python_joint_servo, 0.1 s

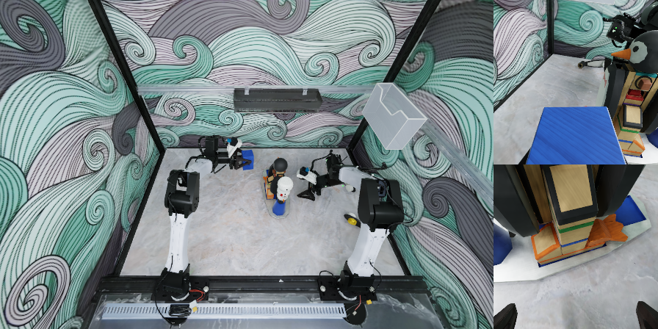R joints -2 115 77 -36 -45 -71, 418 -200 66, 22 70 -68, 96 -27 4, 98. L joints -9 135 101 6 70 20, 521 59 158, 15 -98 -15, -98 -17 11, 52. Camera -138 68 869, 66 -1 -75, 0 -100 0
right.servo_j([-0.032, 2.008, 1.337, -0.633, -0.785, -1.246])
right.gripper.move(0.098)
left.servo_j([-0.158, 2.355, 1.765, 0.101, 1.215, 0.349])
left.gripper.move(0.052)

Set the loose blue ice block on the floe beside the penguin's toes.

right.servo_j([-0.043, 2.027, 1.361, -0.679, -0.840, -1.251])
left.servo_j([-0.226, 2.432, 1.863, 0.179, 1.147, 0.346])
left.gripper.move(0.011)
